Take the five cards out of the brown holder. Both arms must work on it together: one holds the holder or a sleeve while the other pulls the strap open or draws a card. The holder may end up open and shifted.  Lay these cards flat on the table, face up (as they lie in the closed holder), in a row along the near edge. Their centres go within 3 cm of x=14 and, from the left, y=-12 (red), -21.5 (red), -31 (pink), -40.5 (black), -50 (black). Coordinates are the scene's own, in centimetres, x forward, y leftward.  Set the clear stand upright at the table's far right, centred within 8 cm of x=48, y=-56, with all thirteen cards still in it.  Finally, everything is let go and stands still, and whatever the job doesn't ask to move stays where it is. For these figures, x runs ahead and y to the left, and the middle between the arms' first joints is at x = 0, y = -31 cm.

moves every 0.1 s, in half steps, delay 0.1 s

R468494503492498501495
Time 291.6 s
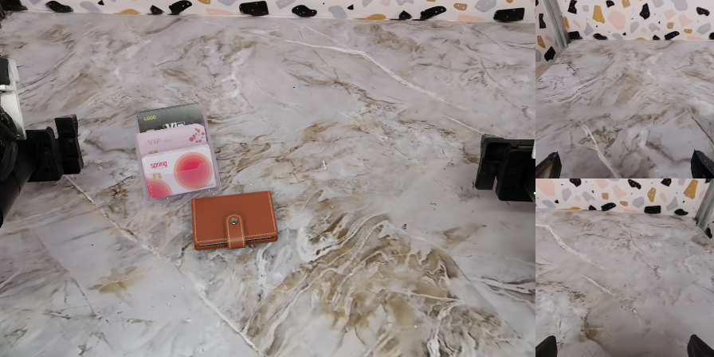C548 R582609364513531594599493488091 L424605373491527596600505508091

R434490503482494499495
R390476509472492500488
R373470512464494501491
R366486505452498500487
R373506494442502497491
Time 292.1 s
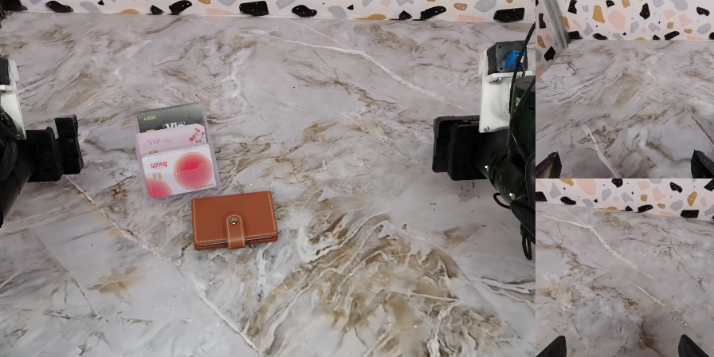C548 R560602368502540592600493501076 L424605373491527596600505508091

R377514488439504493486
R378516486437504491490
R378512484439504491486
R378504482441502491491
R376500482443500491487
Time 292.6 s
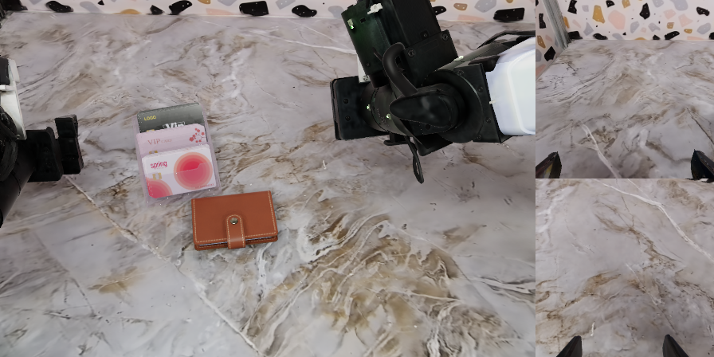C548 R527598371495566575599494512054 L424605373491527596600505508091

R376498480443498491491
R372498476441496491486
R371498472439494491491
R391504467439492491487
R413512461437490489491
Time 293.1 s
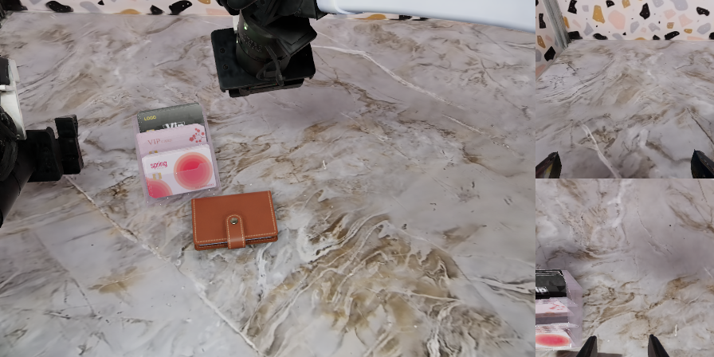C548 R493593375491584554598498520033 L424605373491527596600505508091

R448538458449494486495
R469558460463498487500
R501582458471502484500
R506584473481502488500
R507556483489502493500
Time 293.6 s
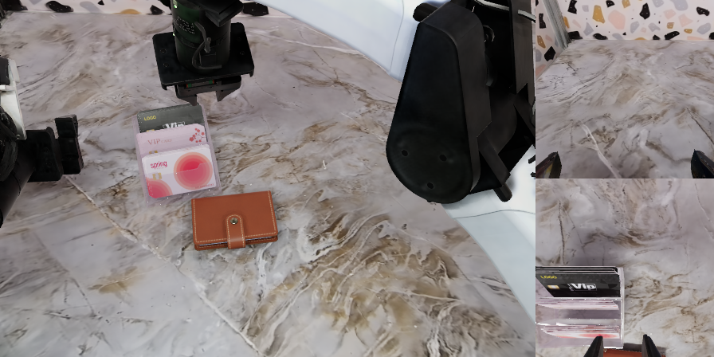C548 R480600374492593535597500523027 L424605373491527596600505508091

R503532490494502498500
R496504496
R496494496
R498492494
R500492494
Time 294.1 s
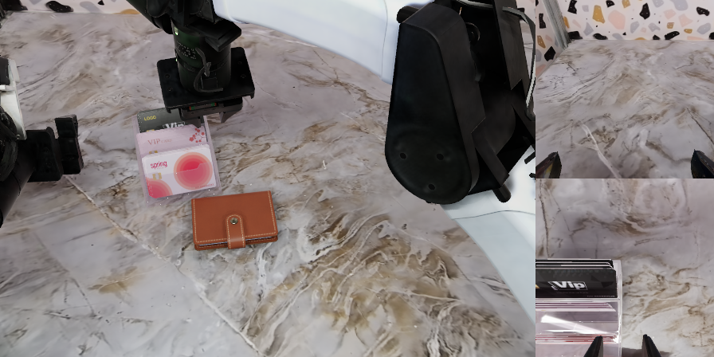C548 R481606373494595532597498523027 L424605373491527596600505508091

R502492494
R504492496
R504492496
R504492496
R504492496
R502492498
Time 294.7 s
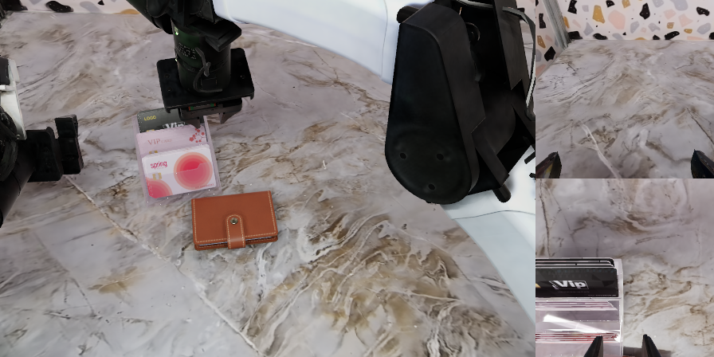C548 R481607373494595531597499522027 L424605373491527596600505508091

R502492498
R500492500
R500492500
R500492500
R498492500
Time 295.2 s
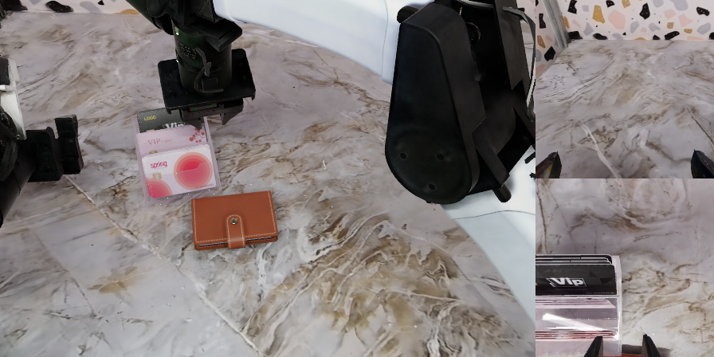C548 R481606372495595531597498522027 L424605373491527596600505508091

R500496500
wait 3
R496520504498498498500
R491538511498498496500
R491546509496498494495
R491556509495498492495
R496564504493498491495
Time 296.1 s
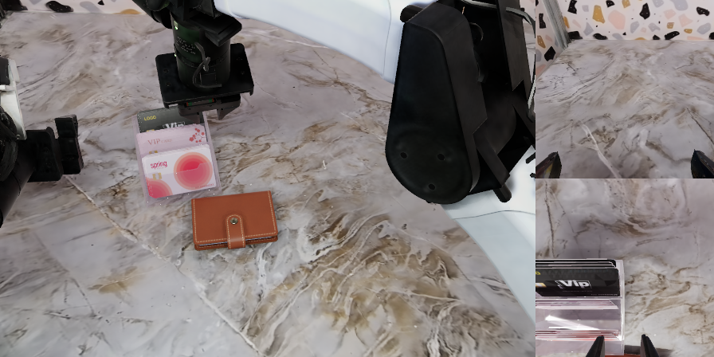C548 R480605373493595532597500522023 L424605373491527596600505508091

R500564500491498491500
R500558498493498491500
R500556498493498491500
R500556498493498491500
R502554498493498491500
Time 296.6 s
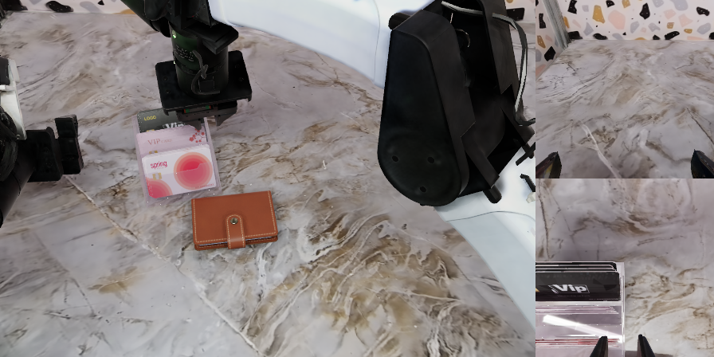C548 R480608373494595531597499522020 L424605373491527596600505508091

R502550498493498493491
R502546500493498493491
R502548500493498493495
R502546500493498493500
R500540500495498492500
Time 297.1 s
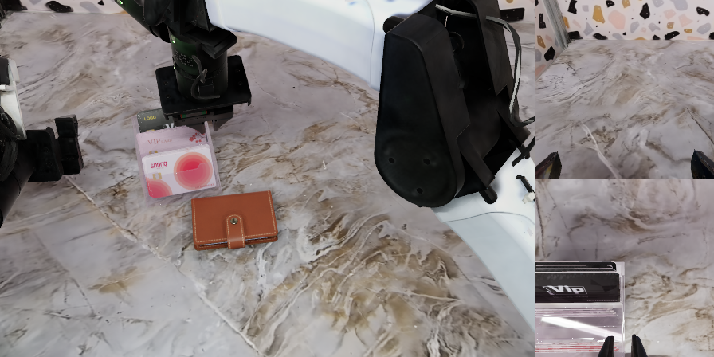C548 R480611373496595529597497522011 L424605373491527596600505508091

R500524500
R500506500500498498495
R500502498500498500495
hold
hold
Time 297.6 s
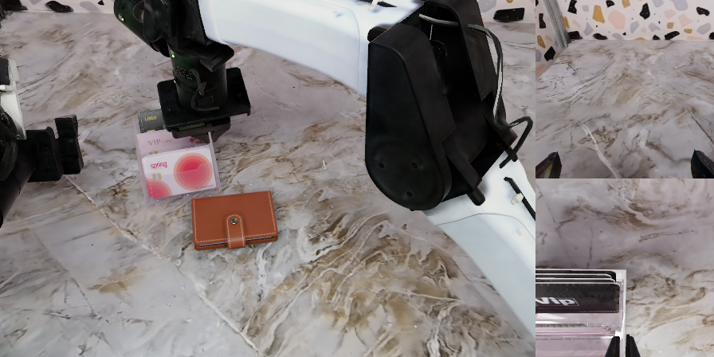C548 R480615373498596528597496523004 L424605373491527596600505508091

hold
hold
R502498498498500500496
R502496498
R502496496
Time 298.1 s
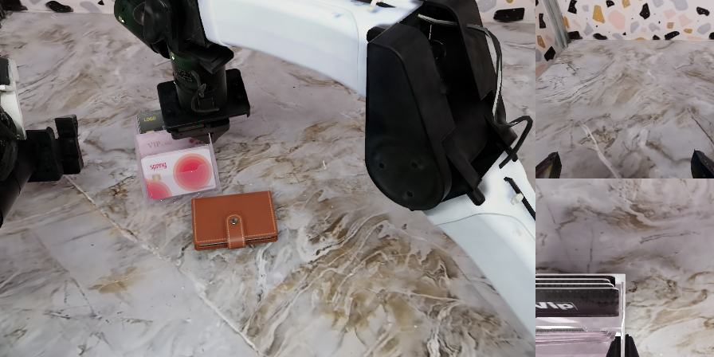C548 R480615373497596528597496523002 L424605373491527596600505508091

R502496498
R502496498
R502496498
R504498498
hold
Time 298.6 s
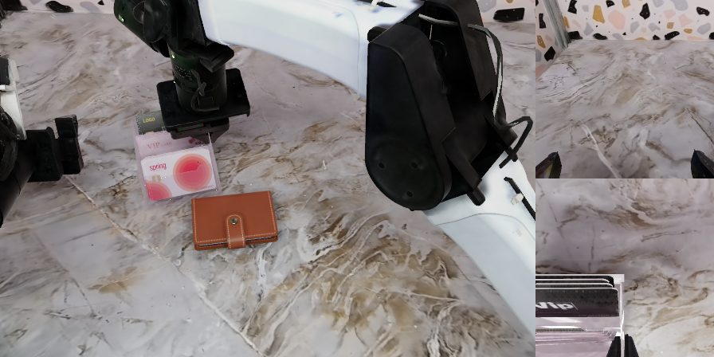C548 R480615373497596527597496524002 L424605373491527596600505508091

hold
hold
R502478500
R502456502
R517448509504502500499
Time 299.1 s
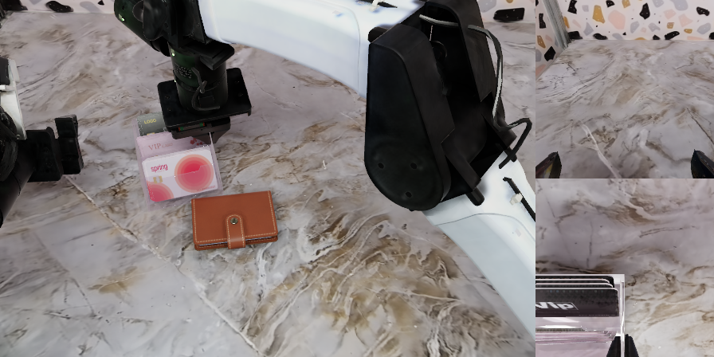C548 R480614372498597526597495524002 L424605373491527596600505508091

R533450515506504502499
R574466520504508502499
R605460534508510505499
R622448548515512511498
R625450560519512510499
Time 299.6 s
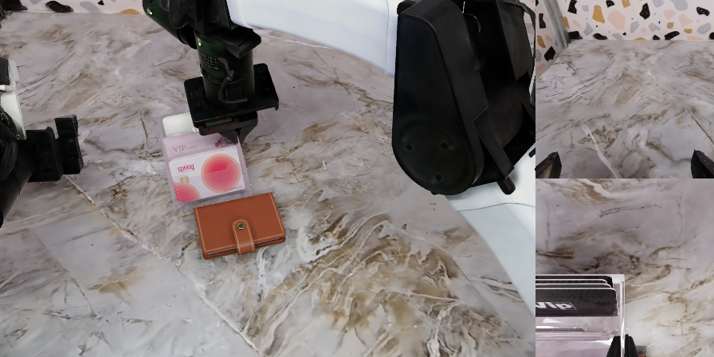C548 R493613371504598521597492521002 L424605373491527596600505508091

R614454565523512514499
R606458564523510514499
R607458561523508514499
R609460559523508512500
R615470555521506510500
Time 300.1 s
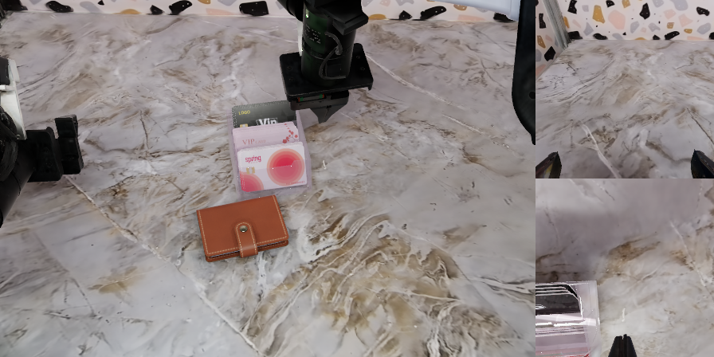C548 R521609379505597523599493511000 L424605373491527596600505508091

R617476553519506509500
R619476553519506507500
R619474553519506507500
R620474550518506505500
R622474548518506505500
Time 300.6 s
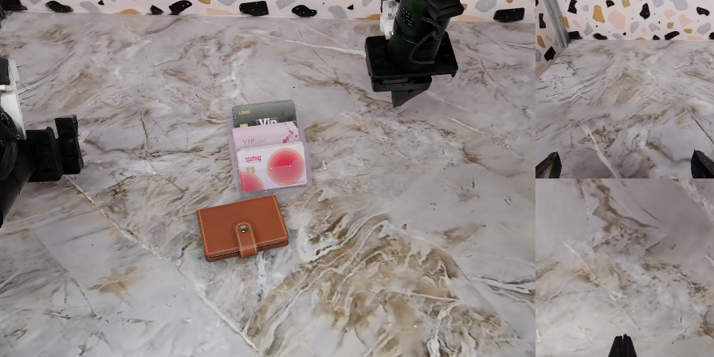C548 R548609386505597525600494502000 L424605373491527596600505508091

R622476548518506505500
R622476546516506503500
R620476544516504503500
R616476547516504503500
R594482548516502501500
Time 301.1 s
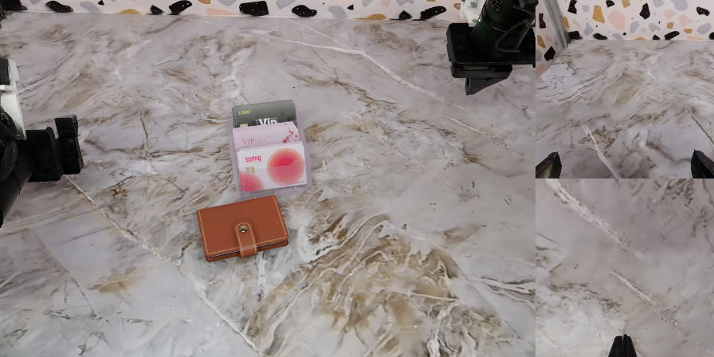C548 R574608391506596527600495494000 L424605373491527596600505508091

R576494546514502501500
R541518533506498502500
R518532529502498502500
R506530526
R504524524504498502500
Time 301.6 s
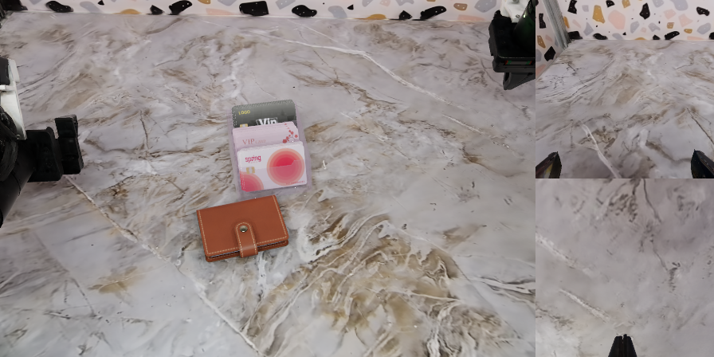C548 R587610394506596526600496492000 L424605373491527596600505508091

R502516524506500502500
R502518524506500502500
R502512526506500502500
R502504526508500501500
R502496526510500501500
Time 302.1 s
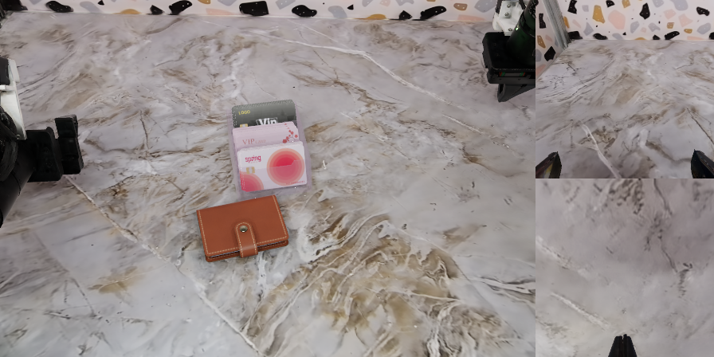C548 R586615394506597522600496493000 L424605373491527596600505508091

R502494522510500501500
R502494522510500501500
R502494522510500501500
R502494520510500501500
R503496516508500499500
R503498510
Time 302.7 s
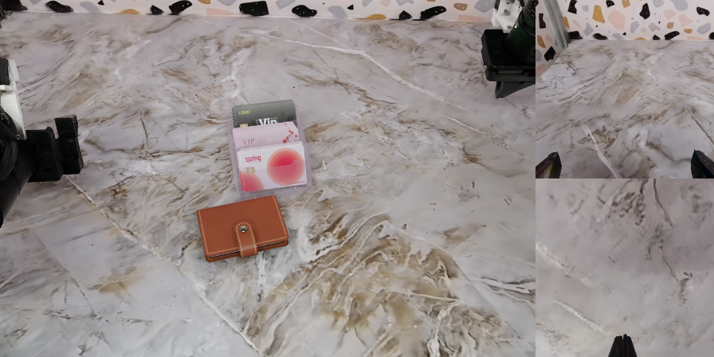C548 R586614396505597525600497493000 L424605373491527596600505508091

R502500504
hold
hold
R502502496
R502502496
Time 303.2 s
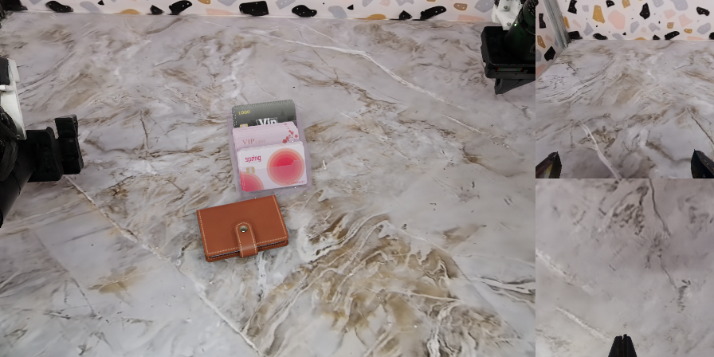C548 R586614398505596528600497493000 L424605373491527596600505508091

R502502496
R502502496
R502502496
R502502496
R502502496
R469492484498498500514
R436482473496496500506
R392466457496492500505
R353440448500488502500
R339422441502490502507
R342420437502492502506
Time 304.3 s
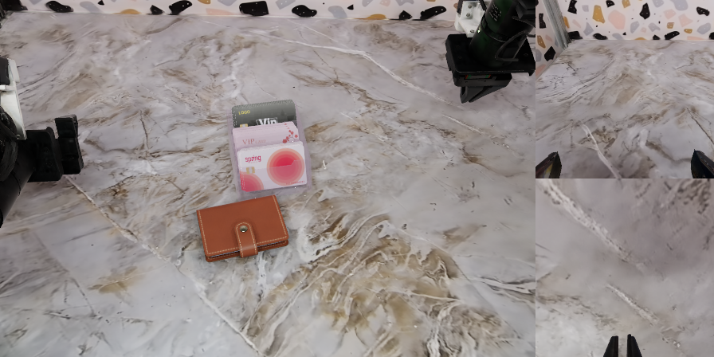C548 R569613392502597525600497501007 L424605373491527596600505508091

R350432434498496502508
R356440429496498500505
R356438431496498500507
R356426437500498502505
R367426445500498502508
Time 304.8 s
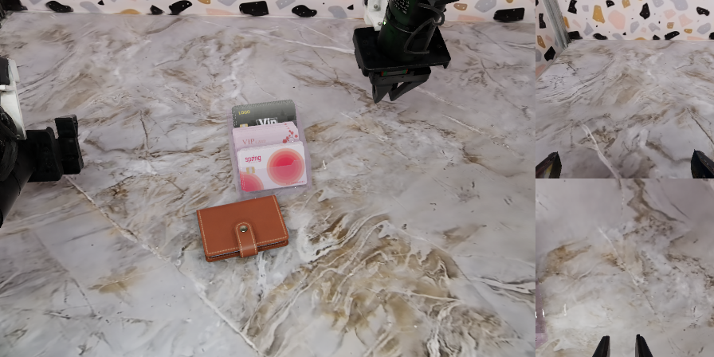C548 R536603381498597523599499513018 L424605373491527596600505508091

R383440445498498500505
R412484457
R435528465492506495500
R470564480491508493500
R492576497496508494500
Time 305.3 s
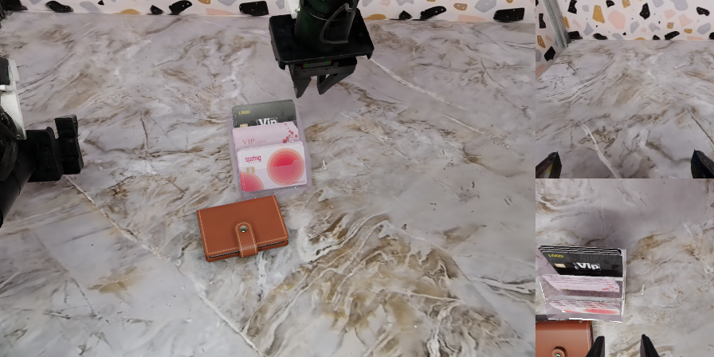C548 R512596373494597524598501519024 L424605373491527596600505508091

R500554504500508496500
R499530508504506498500
R495506512506506500500
R499502508504504500500
R500504504
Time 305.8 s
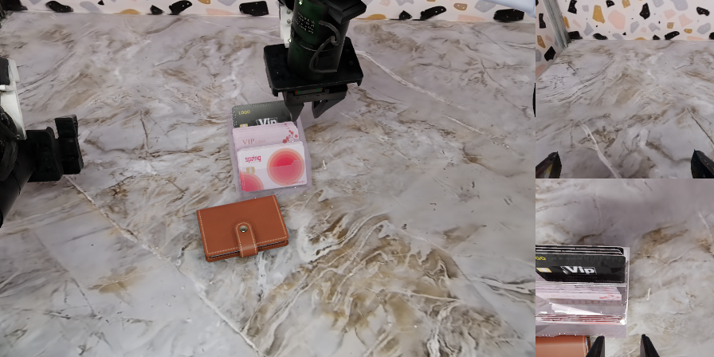C548 R512604372496597522598500518024 L424605373491527596600505508091

R500504502
R502504502
hold
R500504498
R500504498
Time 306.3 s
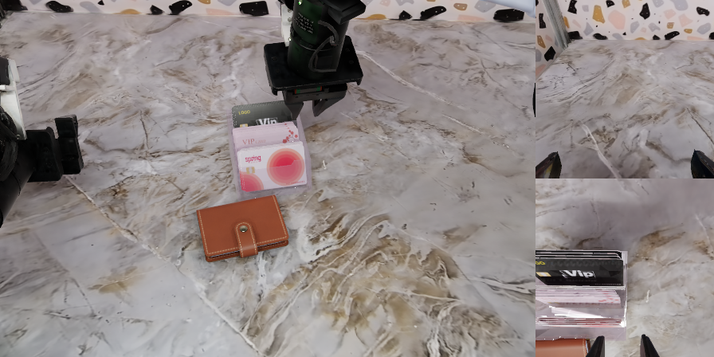C548 R512603373497597523599499516024 L424605373491527596600505508091

R500504498
hold
hold
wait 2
R500524504496500496500
R501546510492502495500
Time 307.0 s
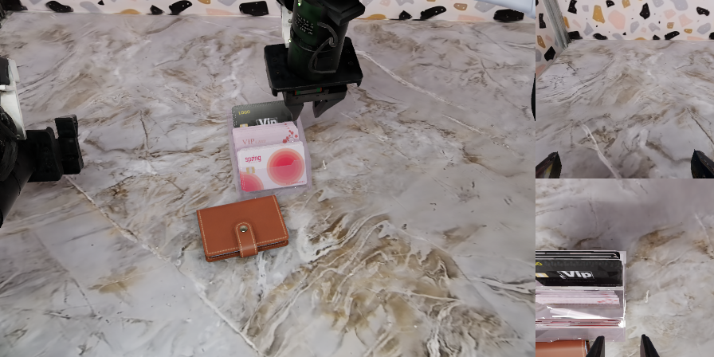C548 R512604373497597523599499516024 L424605373491527596600505508091

R501554510491502493500
R499546512494502495500
R497520512498502498495
R497510510500500500495
R499514508
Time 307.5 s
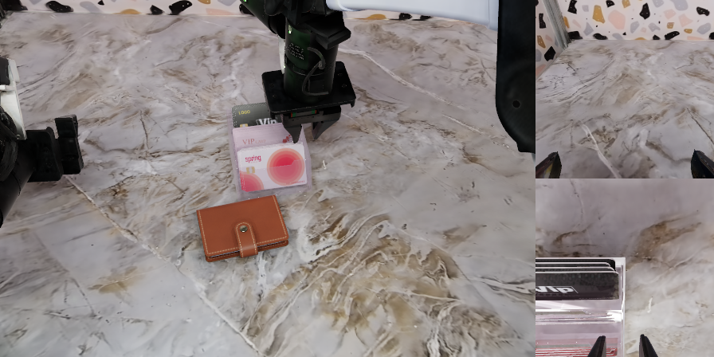C548 R512614373502599517599495516021 L424605373491527596600505508091

R500518504498500498500
R500518504
R500518504
R500518504498500498491
R500518504498500498491
R502518504498502496495
R506516503
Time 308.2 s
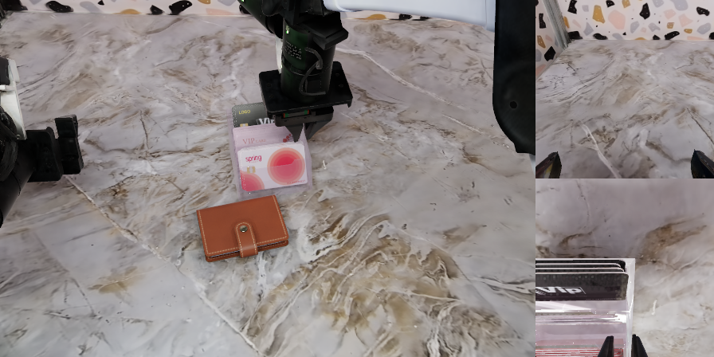C548 R511614373501599517599496516012 L424605373491527596600505508091

R506516503
R506516503
R506516503498502496495
R506516503498502496495
R508516503
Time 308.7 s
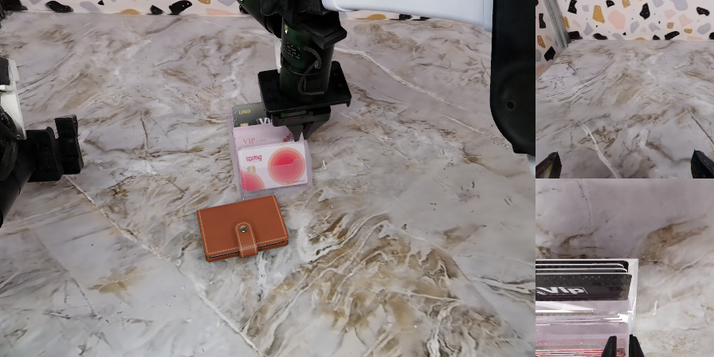C548 R511614373501599517599496516006 L424605373491527596600505508091

R512516503
R512516503
R512516503
R512516503498502496496
R512516503
R514516501498502494500
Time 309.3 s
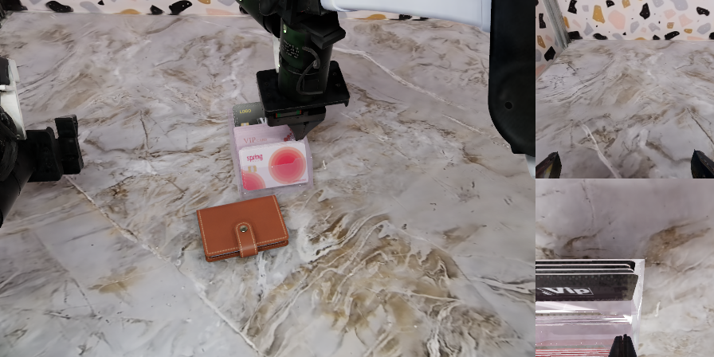C548 R510614373500599517599497517000 L424605373491527596600505508091

R514516501498502494500
R514516501498502494500
R514516501498502494500
R514516501498502494500
R514516501498502494500
R514516501498502494500
R514516501498502494500
R512516501498502494500
R514516501498502494500
R514516501498502494500
R514516501498502494500
R514516501498502494500
R512516501498502494500
R514516501498502494500
R514516501498502494500
R510504501498502496500
R506492500498500498500
R506478500502500500514
R506466502504500502508
R512450503511498507523
R512432503515496513516
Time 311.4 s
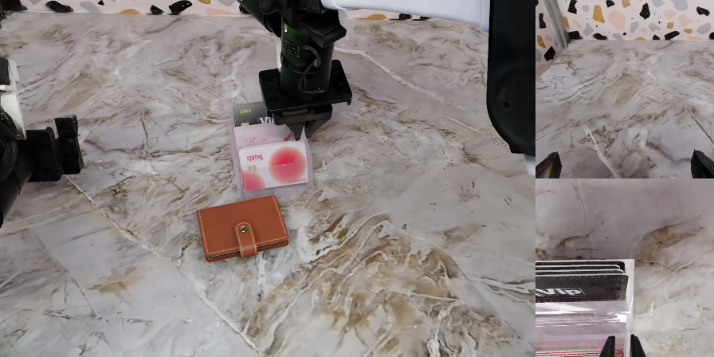C548 R512614374503599517599495516012 L424605373491527596600505508091

R510434501515496513511
R498436500513496511500
R490436501513494511500
R488436501513494511500
R488436499511494511500
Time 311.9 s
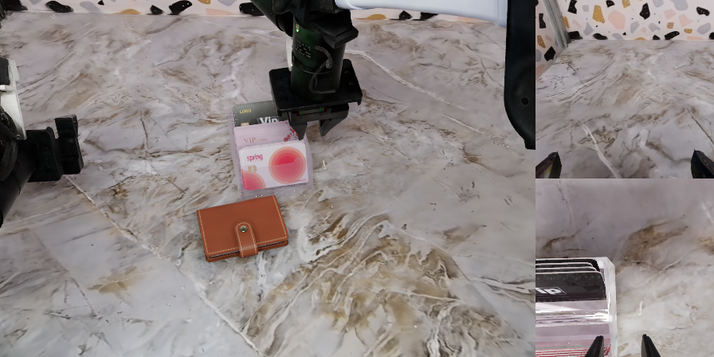C548 R514613374502598518599495515026 L424605373491527596600505508091

R490436499511494511500
R490440499511496511500
R490454497507496509500
R492476497502498506500
R494496497
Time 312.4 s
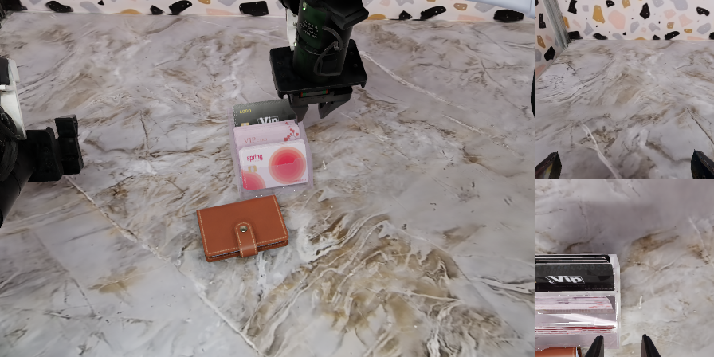C548 R514605374498597524599498516026 L424605373491527596600505508091

R498506496
R498504498
R500504498
R500504500
hold
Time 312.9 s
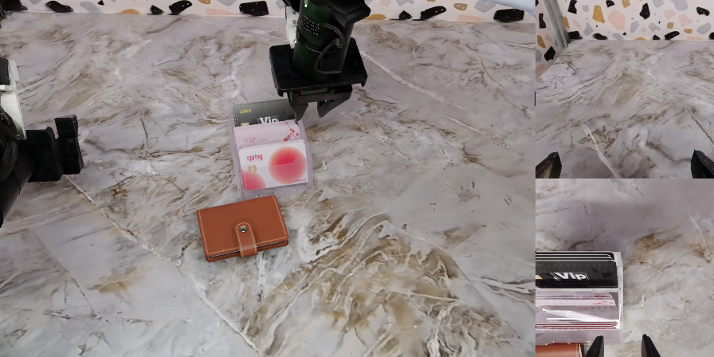C548 R513605374497597523599499516026 L424605373491527596600505508091

hold
hold
R498504502
R500504502
R500506500
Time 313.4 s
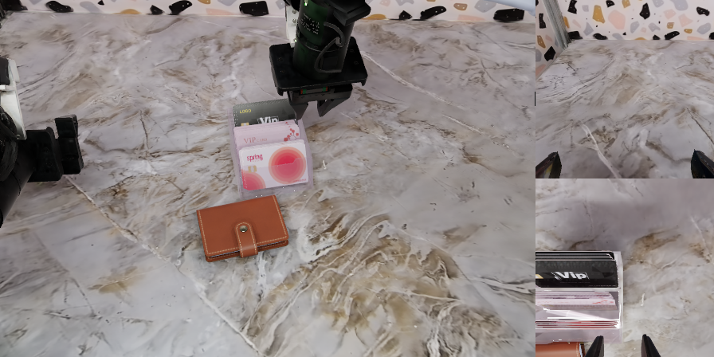C548 R513605374497597523599499516026 L424605373491527596600505508091

R500506502
R497524506498500498500
R493542513494498495500
R493548513494498495495
R495544512494498495495
R498530504496498496494
R498518502
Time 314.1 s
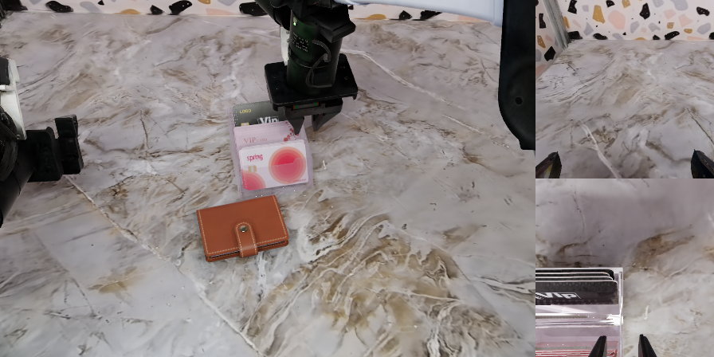C548 R512613375500598518599497517021 L424605373491527596600505508091

R500514500498498498500
R500516498
R500516498
R500512498
R500508498
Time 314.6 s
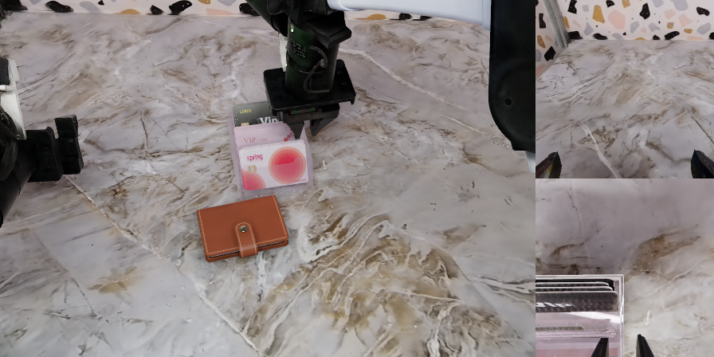C548 R512615375501599517599496517019 L424605373491527596600505508091

R500508500
R502508500
R502508500
R500508498
R500508498
R502506498
R502506498
R502506498
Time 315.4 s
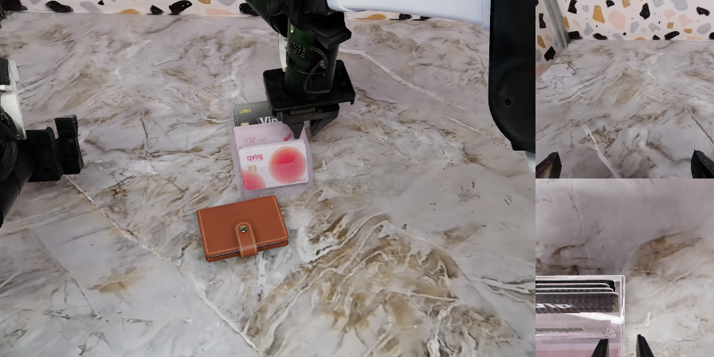C548 R512615376501598517598496517019 L424605373491527596600505508091

R502506498
R502506498
R502506498
R502504498
R502504498498500498491
R502504498498500498491
R504504498
R506504496
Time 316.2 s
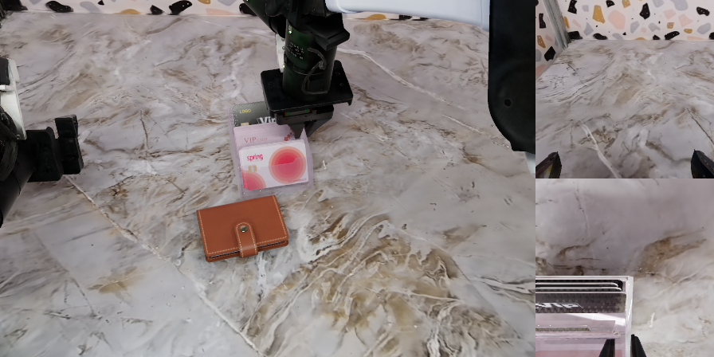C548 R511615375500598518598497518010 L424605373491527596600505508091

R506504496
R506504498
R506504496
R506504496
R506504498
R506504498
R506504498
R506504496498500498490
R504504498498500498490
R500504496
R500504496
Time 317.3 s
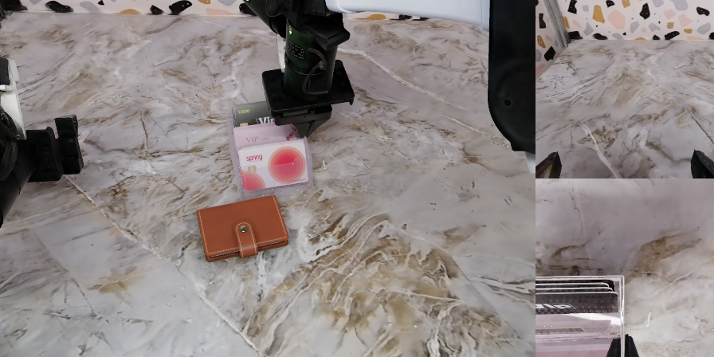C548 R512615376501598518598496518002 L424605373491527596600505508091

R500504496
R500504496
R500504496
R500504496
R500504498
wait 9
R502490500
R502476504
R511468509
R521460512502502500499
R550462520504506502499
R575462528506510502499
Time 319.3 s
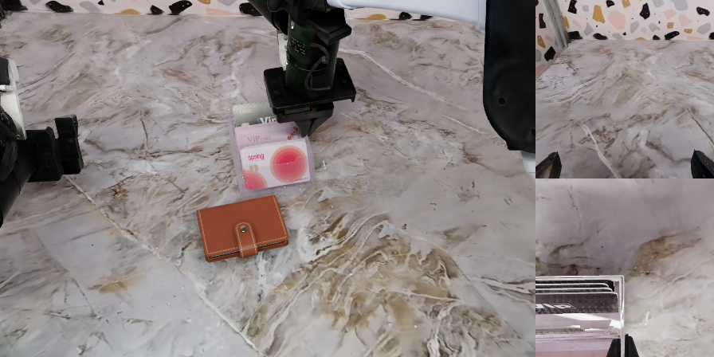C548 R513615376501599515598496519002 L424605373491527596600505508091

R601464536508512501499
R618464541512514499499
R620462546514514499499
R616462549516512497498
R615460553518510497498
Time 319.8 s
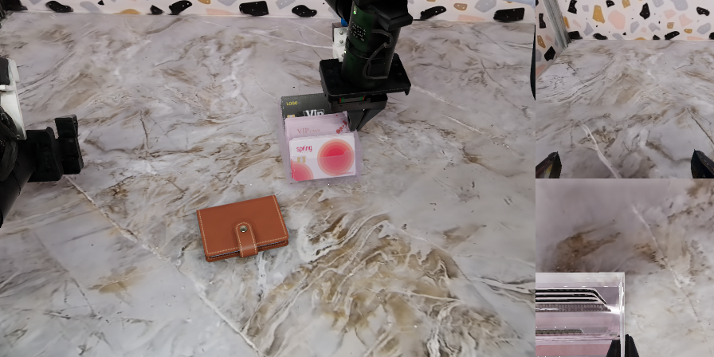C548 R532615379501600510599498511002 L424605373491527596600505508091

R615460553520510496498
R617460555522510496498
R617460557522510494498
R617460557522510494498
R617460559522510494498
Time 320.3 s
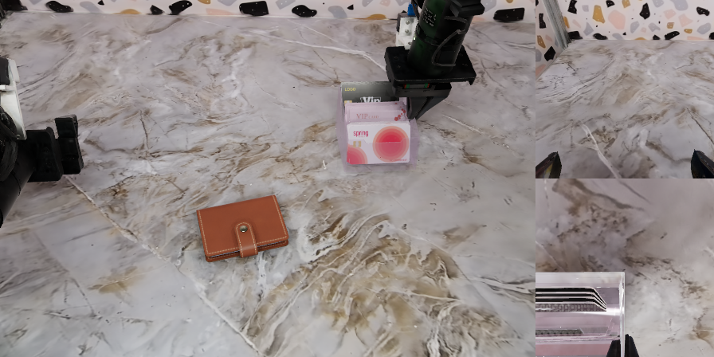C548 R554615385501600509600499503002 L424605373491527596600505508091

R609460561522508496498
R610460565524508496498
R608460565524508494499
R606460566522508494498
R587464559519506492498
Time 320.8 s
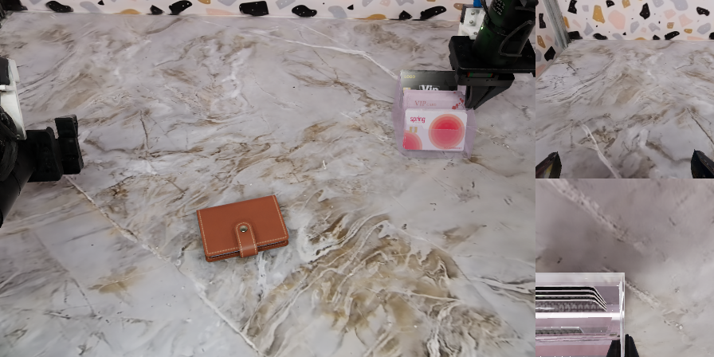C548 R576615391501599511600500495002 L424605373491527596600505508091

R570468552517504493499
R541476539515500493499
R525486532513500493499
R518492529511500493499
R516498529509502493499
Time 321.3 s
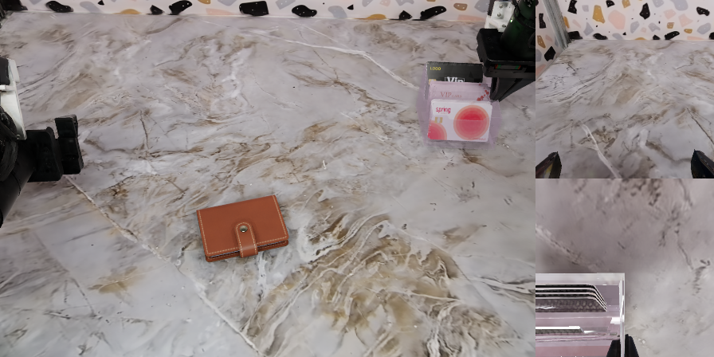C548 R584615394501599512600500493002 L424605373491527596600505508091

R516498529509502493499
R516498527509502493499
R516498527511502493499
R516498527511502493499
R516498527511504493499
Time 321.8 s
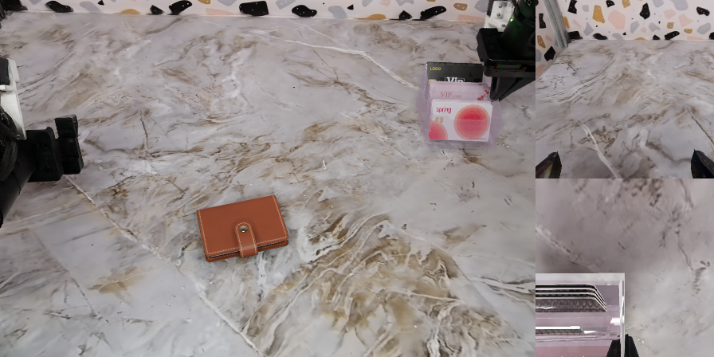C548 R584615394501599511600500494002 L424605373491527596600505508091

R516498527511504493499
R516498527511504493499
R516498527511504493499
R516498527511504493499
R516498527511504493499
R516498527511504493499
R516498527511504493499
R516498527511504493499
R512498519511504493499
R507498511511504493499
R502500504511504493499
R498498498509504493499
R500500498507504493499
R502500500505504494499
